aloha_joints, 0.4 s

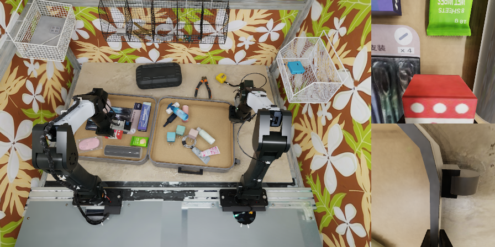R joints -3 107 73 -52 -9 3, 354 -294 52, 7 15 -99, -8 -98 -15, 9. L joints -1 94 61 -57 8 93, 279 274 67, 0 -14 -99, -100 7 -1, 41. Camera -150 -43 958, 47 -2 -88, 0 -100 2
[-0.024, 1.643, 1.073, -0.990, 0.145, 1.616, 0.45, -0.050, 1.868, 1.281, -0.904, -0.160, 0.052, 0.10]

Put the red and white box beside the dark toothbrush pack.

[-0.027, 1.657, 1.002, -0.917, 0.173, 1.630, 0.00, -0.050, 1.868, 1.281, -0.904, -0.160, 0.052, 0.05]
